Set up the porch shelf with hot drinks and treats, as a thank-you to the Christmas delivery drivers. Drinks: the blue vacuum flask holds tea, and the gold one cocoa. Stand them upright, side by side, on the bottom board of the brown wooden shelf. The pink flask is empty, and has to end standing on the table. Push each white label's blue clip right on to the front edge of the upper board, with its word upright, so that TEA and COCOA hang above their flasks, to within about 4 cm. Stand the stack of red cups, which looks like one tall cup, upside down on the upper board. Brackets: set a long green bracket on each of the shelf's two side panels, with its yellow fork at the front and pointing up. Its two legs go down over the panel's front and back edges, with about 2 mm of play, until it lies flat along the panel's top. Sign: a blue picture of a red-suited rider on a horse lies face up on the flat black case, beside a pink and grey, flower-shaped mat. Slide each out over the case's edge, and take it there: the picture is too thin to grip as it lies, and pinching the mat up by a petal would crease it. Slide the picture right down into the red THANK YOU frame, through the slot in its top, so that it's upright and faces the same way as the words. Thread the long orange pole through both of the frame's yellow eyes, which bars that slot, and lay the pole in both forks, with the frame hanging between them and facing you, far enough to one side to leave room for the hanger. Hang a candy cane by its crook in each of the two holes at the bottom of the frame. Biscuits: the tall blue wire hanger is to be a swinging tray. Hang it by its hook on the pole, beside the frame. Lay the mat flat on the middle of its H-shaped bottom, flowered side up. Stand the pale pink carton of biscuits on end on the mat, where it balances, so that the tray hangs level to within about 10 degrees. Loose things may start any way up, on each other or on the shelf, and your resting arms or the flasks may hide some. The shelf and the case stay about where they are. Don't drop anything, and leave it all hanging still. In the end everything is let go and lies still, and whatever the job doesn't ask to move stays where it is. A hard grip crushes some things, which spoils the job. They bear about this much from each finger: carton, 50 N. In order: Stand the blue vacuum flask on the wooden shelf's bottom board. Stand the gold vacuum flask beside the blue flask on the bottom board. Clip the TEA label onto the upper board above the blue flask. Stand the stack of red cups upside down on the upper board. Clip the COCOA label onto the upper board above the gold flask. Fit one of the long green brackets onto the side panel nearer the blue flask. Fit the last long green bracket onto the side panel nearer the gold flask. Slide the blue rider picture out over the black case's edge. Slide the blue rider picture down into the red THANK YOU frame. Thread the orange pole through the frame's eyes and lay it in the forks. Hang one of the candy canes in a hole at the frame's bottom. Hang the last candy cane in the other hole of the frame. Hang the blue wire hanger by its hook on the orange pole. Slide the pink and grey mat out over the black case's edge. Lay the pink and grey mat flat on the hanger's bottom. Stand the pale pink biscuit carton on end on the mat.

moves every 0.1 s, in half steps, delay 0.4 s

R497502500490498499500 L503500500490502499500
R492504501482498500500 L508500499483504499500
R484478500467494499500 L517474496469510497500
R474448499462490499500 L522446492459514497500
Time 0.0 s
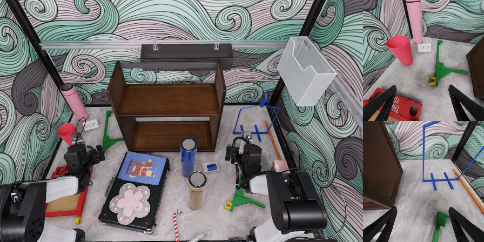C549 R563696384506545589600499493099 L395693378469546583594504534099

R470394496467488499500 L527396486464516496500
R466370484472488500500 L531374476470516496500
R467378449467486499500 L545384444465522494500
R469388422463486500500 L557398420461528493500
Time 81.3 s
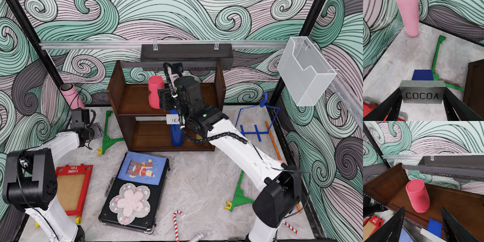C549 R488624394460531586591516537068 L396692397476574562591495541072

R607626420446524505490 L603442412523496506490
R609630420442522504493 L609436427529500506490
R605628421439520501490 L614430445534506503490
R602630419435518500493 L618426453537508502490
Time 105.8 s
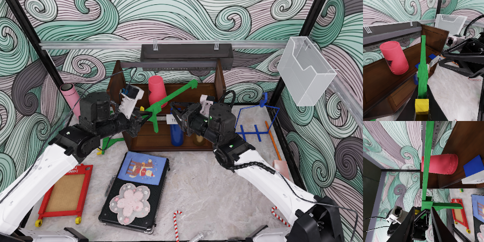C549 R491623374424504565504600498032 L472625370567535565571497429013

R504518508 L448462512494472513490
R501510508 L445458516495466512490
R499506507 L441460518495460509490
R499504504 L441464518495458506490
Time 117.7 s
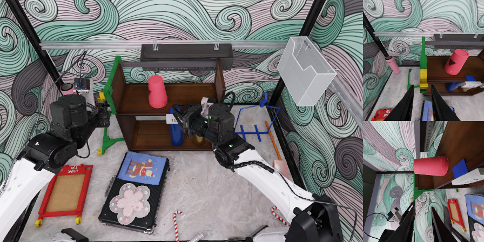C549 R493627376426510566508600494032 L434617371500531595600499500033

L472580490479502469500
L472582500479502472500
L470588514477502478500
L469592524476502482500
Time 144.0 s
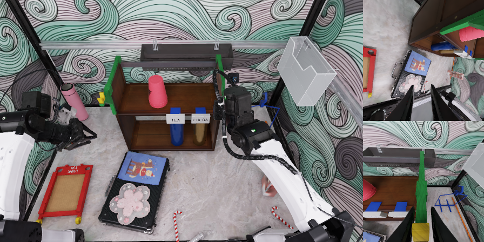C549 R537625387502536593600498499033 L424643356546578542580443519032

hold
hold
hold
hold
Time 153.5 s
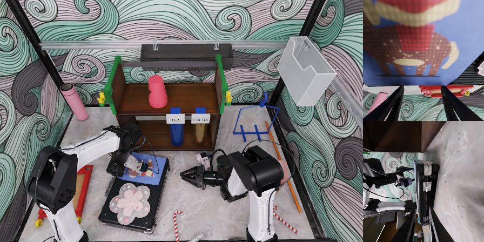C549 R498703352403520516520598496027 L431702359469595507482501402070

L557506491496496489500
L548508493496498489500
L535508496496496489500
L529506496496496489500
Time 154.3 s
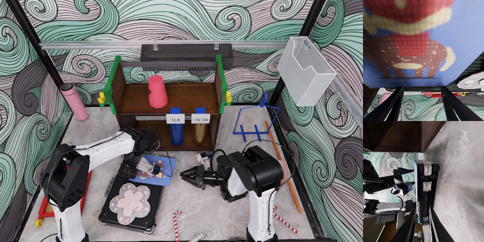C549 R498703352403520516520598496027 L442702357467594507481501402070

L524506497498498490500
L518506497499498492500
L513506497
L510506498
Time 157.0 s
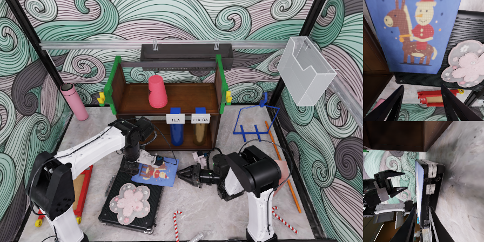C549 R494701353403519515519598499027 L450686355494599508491508401070

R478504508491502498493 L474490491502496504500
R485500506490502497500 L475486492503496505500
R492490504491502498500 L474486494503496505500
R495478506493500499500 L474484494505498507500
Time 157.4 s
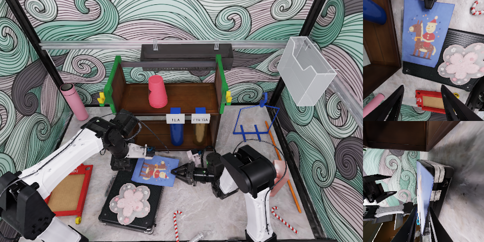C549 R488701354403519515519598500023 L449676353508598516501516401070

R495468506 L477484496506498505500
R493468505499500502500 L481486497506498505500
R495476503 L486494498
R495482503 L492502501
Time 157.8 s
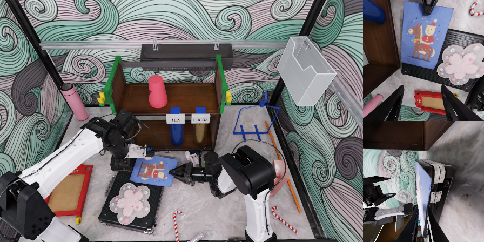C549 R487701354403521514521598497018 L448676352509598515502515401070

R495490503 L496504502
R493494505
R493494505
R495494506
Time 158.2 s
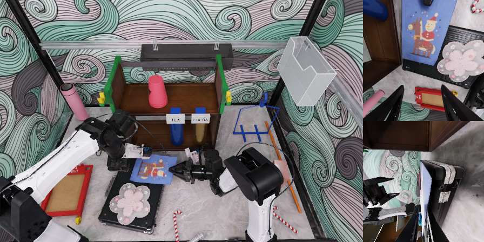C549 R486696355403520515520598498018 L446674352507598518503517402070

R495492506
R495492506
R495492506
R495494503
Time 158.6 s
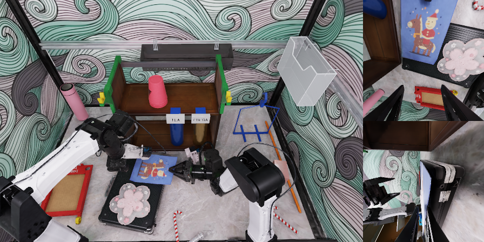C549 R487696354403521515521598497018 L445674351506598518503517402070

R497498500
hold
hold
R500500500500500500482
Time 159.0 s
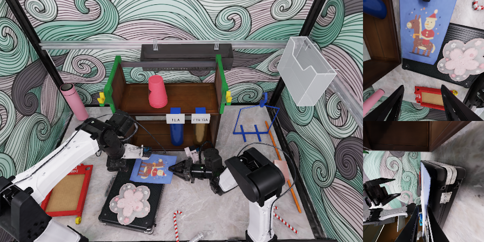C549 R486695355403521515521598497018 L445674351506598518503517402070

R500500500500500500482
R500500500500500500495
hold
hold
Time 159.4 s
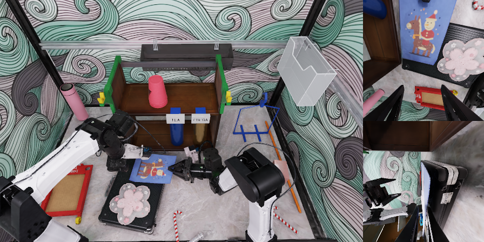C549 R486695355403521514520598497012 L445674351506598518503517402070

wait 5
R501498498497500497499 L494500500504486498500
R503496497494500498499 L487500500507472498500
R503480497493500496499 L469504497514432493495
R503464497494500498499 L451506493522398490495
R500454500500500500499 L435506484523382485495
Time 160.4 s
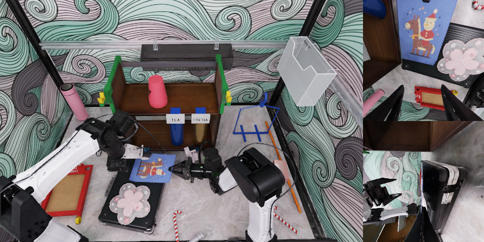C549 R486695355403520515520598497002 L445675352506598517503517402070

R499450504506500502499 L430504483523378482500
R499472504 L428508484517380480500
R500490503 L428514484512382479500
L428516484511384478495
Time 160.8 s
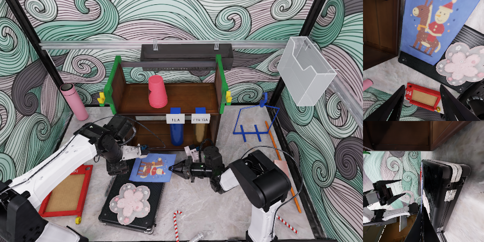C549 R486691355403522514521598495002 L441677349502598521531519407066

L428516484510386479495
R500496503 L426512485510386479495
R500496503 L428512486510386479500
R499494504 L426514485510386479500
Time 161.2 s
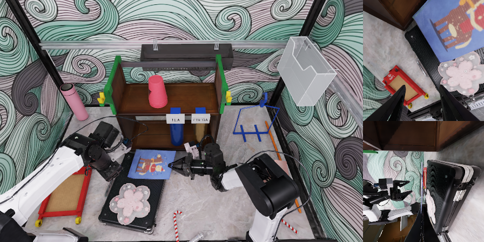C549 R486687355403521514520598496002 L431679345497597525578518440063

R499494504 L428516484508388481500
R499496502 L429516485508388481495
L430518483510388482495
L432518482511388483495
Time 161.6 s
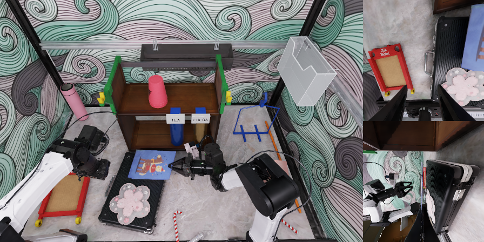C549 R486687355403521514521598496002 L419682343493597523599509492058

L430518481511388483500
L430516483512388486500
L430518483512388486500
L432520482510388488495
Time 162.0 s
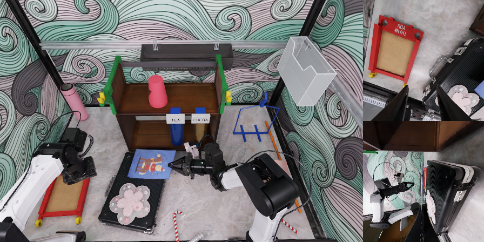C549 R486687355403521514520598497002 L407684340490598519589501546053

L430522481510388488495
L430524481507388488500
L430526481507388488500
L430526481507388488500
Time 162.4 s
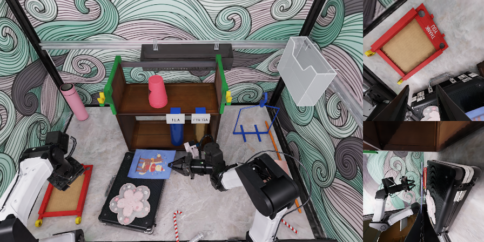C549 R486687355403521514520598497002 L396686338487598516550492586050

L429522482507386488500
L429520482507386488500
L430516483507388488500
L433514486506390487500
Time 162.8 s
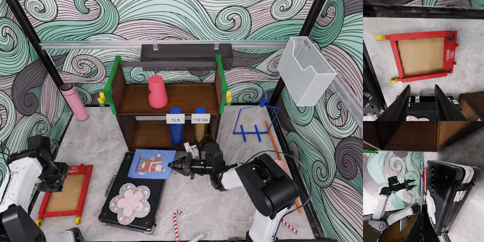C549 R486686355403521515520598497002 L384689335486598511495488599047

L438516484503392484500
L445518485500402484500
L452520483496414483500
L466516487496438486500
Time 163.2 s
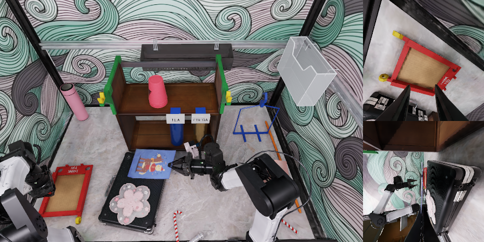C549 R486686355403521515520598497002 L372693332489599506442489580047

L478512489495458491500
L495506491495476493500
L502502491495486496500
L505500491494492498500
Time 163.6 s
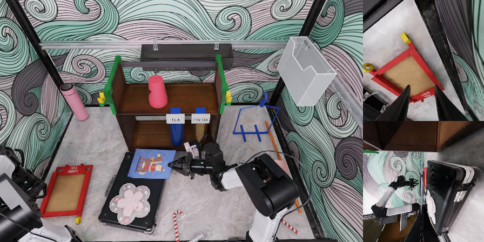C549 R486686355403520515520598497002 L361696331496600503411495545047

L506500490494494498500
L506500490494494498500
L507500488494496498500
L506500490496496499500
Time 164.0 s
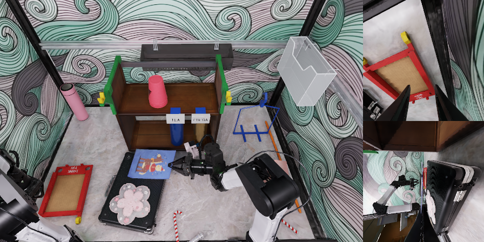C549 R486686355403520515520598497002 L359698331498600503406497534047

L504500493
L502500494
L500500494
hold
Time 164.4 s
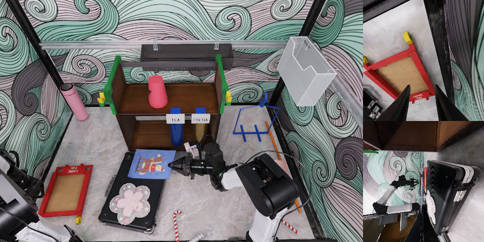C549 R486686355403520515520598497002 L359698330499600502405498532047

hold
hold
hold
L497508503
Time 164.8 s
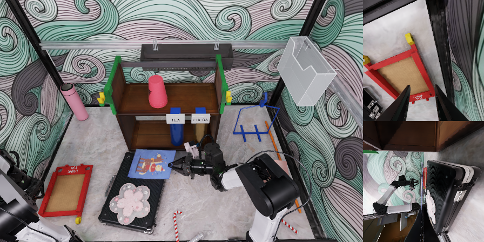C549 R486686355403520515520598497002 L360698330499600501405499531047

L495516506503502503500
L489536509506502505500
L485556511508502509500
L491570508506502505500
L495574503503500503500
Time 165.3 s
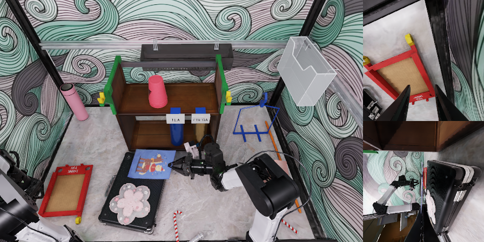C549 R486686355403520515520598497002 L359698330499600500405499531047

L497566500500500500500
L500556500498502499500
L497540500
L499528502
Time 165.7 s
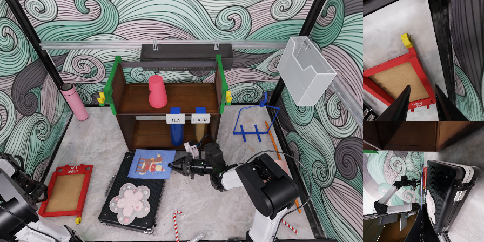C549 R486686355403520515520598497002 L360705329498600501405498531047

L499518502
L497512503
L497510503
L499510502
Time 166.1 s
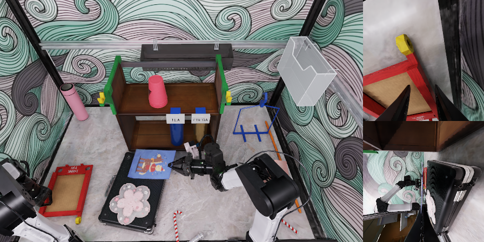C549 R486686355403520515520598497002 L361713328499600500405499531047

L500510500
L501508498
L500504500498500499460
L500500500498500499460
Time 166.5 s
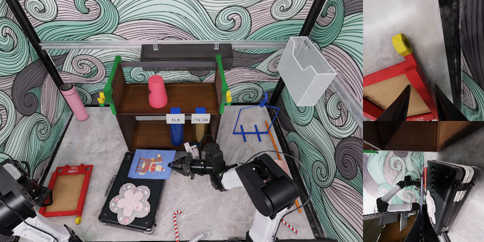C549 R486686355403520515520598497002 L360713329498600501405498531047

L500500500500500497474
L500500500501500498484
L502498501501500498484
L502498501501500498484
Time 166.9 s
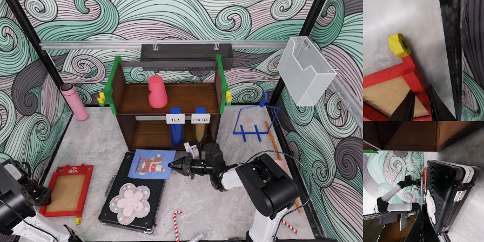C549 R486686355403520515520598497002 L360715328498600500405498531022

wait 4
L502498501500500500514
L502498501500500500505
hold
hold
hold
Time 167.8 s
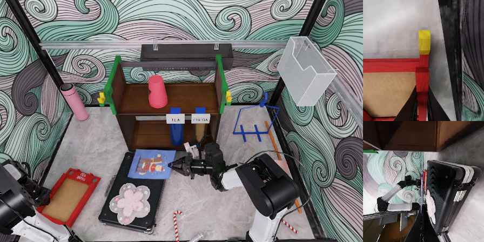C549 R486686355403520515520598497002 L360715328498600500405498531017

L500500500
hold
hold
hold
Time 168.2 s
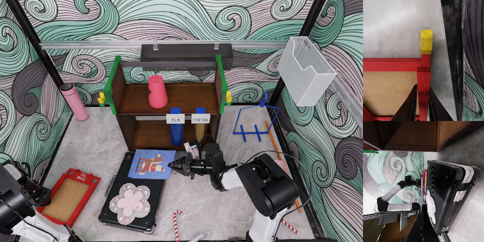C549 R486686355403520515520598497002 L361715328500600500405500531022

L500496500
L500492500
L500492500
L500492500
L500492500
L499492502
L500494500
L499494502
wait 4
L497500500498500499479
L497500500498500499479
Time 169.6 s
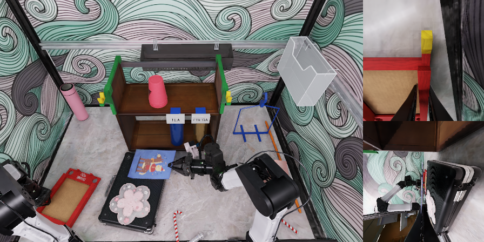C549 R486686355403520515520598497002 L361714328499600500405499531022

L500500500498500499484
L500502500500500500484
L500502500501500498484
hold
hold
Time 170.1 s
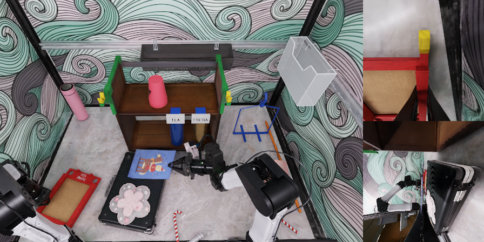C549 R486686355403520515520598497002 L361714328499600500405499531017

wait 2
R503498500 L502500501
R506498500497500500499 L502498501
R511494496494500500499 L502494501
R518494494491500498499 L502490501
R522494490488498498499 L502486501
R527494489487498497499 L502482504
R529500488485498496499 L503480503
R527502486485496496499 L505478504
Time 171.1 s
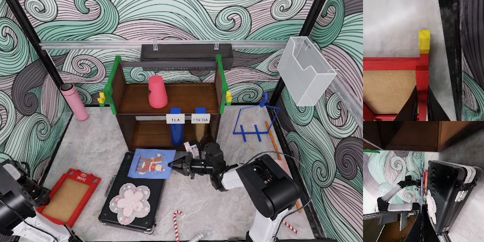C549 R486685355403520515520598498002 L361714328499600500405499531017

R526502485487496494499 L505476504
R526504485488496495499 L505474504
R525502482488496495499 L503472505
R528502482490496494499 L506472505
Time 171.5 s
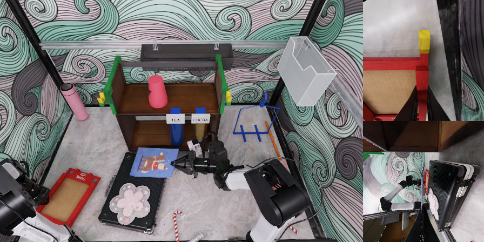C549 R489682354403520515520598495002 L360713328500600499405500531017

R530502480489496491499 L506472505
R531502479491496492499 L506472505
R531500479492494491499 L506472508502500501490
R531498479493494489499 L506474508500502503490
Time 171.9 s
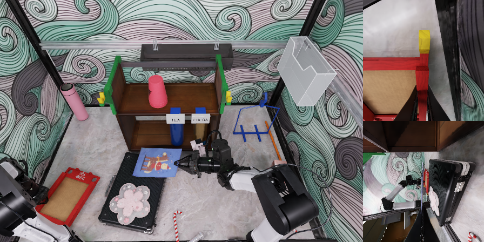C549 R492680353404522515521597493002 L360710328500600499405500531017

R532494477496494489499 L508474509
R532486477500494487499 L508474506500504503490
R533476476506494487499 L506474508
R535472474510494485499 L505474507502504504490
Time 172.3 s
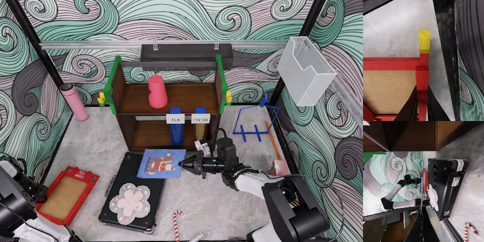C549 R497678351404526514525597492002 L361708328500600499405500531017

R537466471515494482499 L505476507502504504490
R537464471518494479499 L506476505502504504490
R537456471523496475499 L505476507502506504490
R539452470528496473499 L505476507502506504490
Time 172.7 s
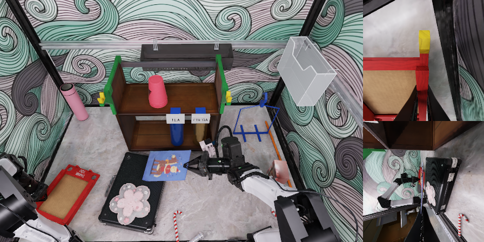C549 R502675348406531515531595495002 L361706329500600499406500533017

R534442471534498469499 L504476508502506504490
R532432475540500468499 L505476507500506506490
R517412483547498466499 L505476507500506506490
R503396490551496467499 L503478505500506506490
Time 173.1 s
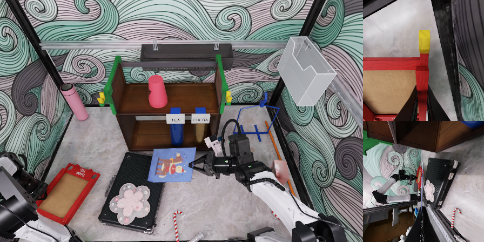C549 R507666344408536518538592510002 L362704330500600499406500534017

R474392507545488468499 L502478504500506506490
R455396522540482468499 L502478504500508506490
R430426549524478468499 L503476505500508506490
R419452565512478471499 L503476505502508504490
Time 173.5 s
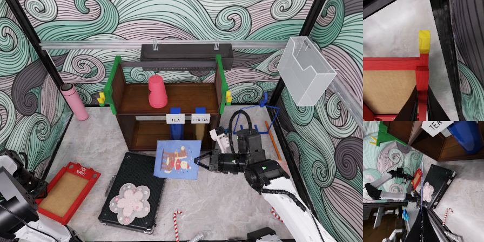C549 R510651341413541528549581533002 L362703331499600499407500536017

R429488560501484474499 L503476505502508504490
R448500543497490482499 L503476505502508504490
R477506518496496489499 L506474505500510506490
R494504508498498493499 L508472506500512506490
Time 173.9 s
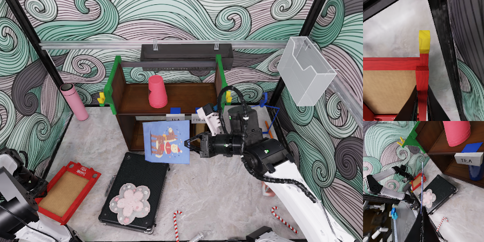C549 R500630345414544528551564557002 L363701331499600499407499538017

R499508504 L516460509502526504490
R499506504 L522450511502538501490
R499504504 L533430533510564503490
R499504504 L541416550517588504490
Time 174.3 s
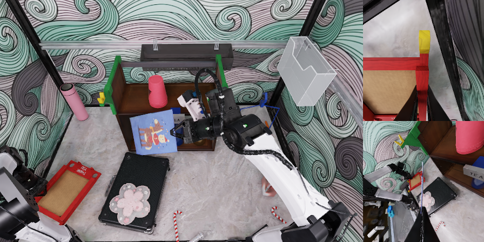C549 R491629351416550523552559561002 L363700332498600499408499540017

R499504504 L548408567525606508490
R497506503 L552406578532614511490
R499506502 L553420576534616513490
L553430573537618515490
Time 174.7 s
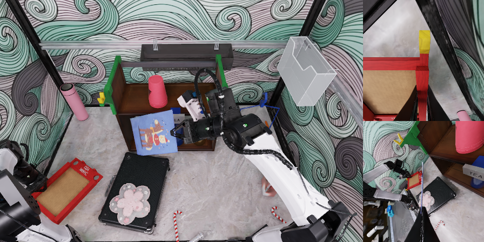C549 R491629351417550523553559561002 L365693335497600502418496558017

L551442567536616517490
L549446562537616521490
L548448558541614526490
L549450554544614529490
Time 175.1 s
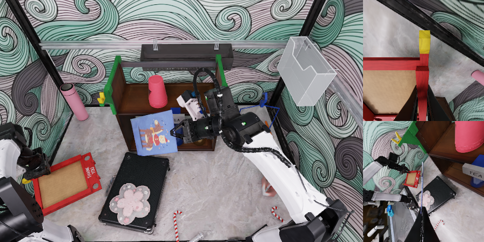C549 R491630352418552523554559560002 L372680347497598518460482590017

L549452547545614533490
L553460539546614536490
L557472532545614540490
L559478526548612543490
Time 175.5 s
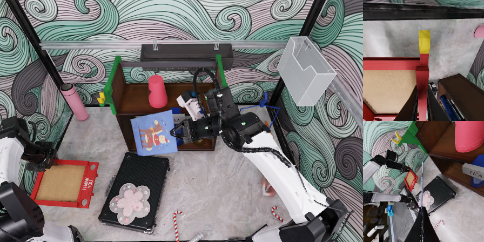C549 R491630352418552523554559560002 L380675353505595530513469594017

L560478522549612547490
L561476520555610549490
L564476517558608552490
L568476513563606553490
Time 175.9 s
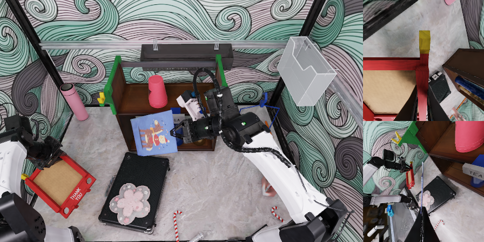C549 R491630352418552523554559560002 L388671356512590542563460567017

L572478508566602555490
L573476506571598555490
L577478505575596557490
L577476505577592557490
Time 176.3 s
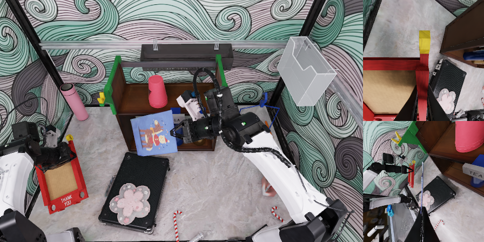C549 R491630352418552523554559560002 L398671354520584550593467519017

L580478510580592557490
L581478513582590558490
L583482520580590557490
L586482525580588557490
